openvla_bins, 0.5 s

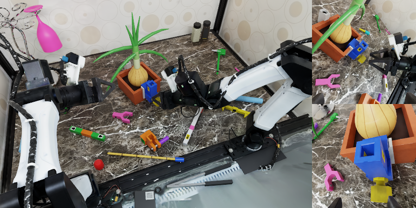R 16 -28 829, -70 -6 71, 70 -28 66, 56. L -172 -47 658, 61 -23 76, 76 -7 -64, 95. Camera 730, 0 -62 -78

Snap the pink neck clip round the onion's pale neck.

120 144 112 136 127 83 163 128 128 128 128 128 128 255
